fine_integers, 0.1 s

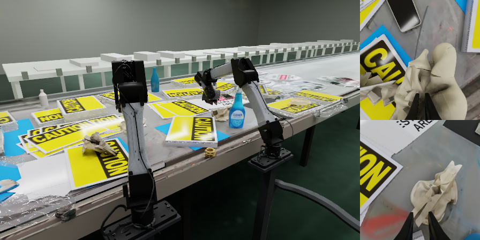R 512 -461 103, 26 -61 -75, -84 -52 13, 23. L 421 127 157, 22 -19 -96, -65 -76 0, 10. Camera -490 542 534, 75 -56 -36, -60 -80 0
51222,-46104,10305,22831,-11964,7637,2324,42102,12693,15677,28234,-10537,4160,987

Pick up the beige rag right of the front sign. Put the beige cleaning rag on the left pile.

52851,-46053,13038,21032,-14080,9471,3168,41939,15532,17921,26560,-12419,5393,0
